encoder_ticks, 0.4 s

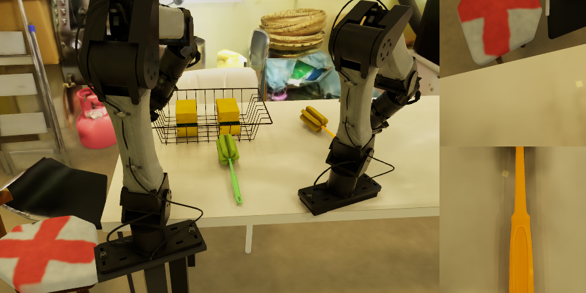R joints -67 73 33 -40 -31 -69, 159 -384 55, 53 7 -84, 8 -100 -3, 40. L joints -32 84 70 -78 -32 -92, 248 181 175, 26 47 -85, 87 -50 -2, 77. Camera -505 286 557, 79 -32 -53, -37 -93 0
1280,2876,2419,1588,1691,1262,40,1686,3002,2843,1160,1682,999,77

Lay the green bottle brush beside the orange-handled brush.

1366,2641,2434,1415,1746,1383,40,1686,3002,2843,1160,1682,999,79
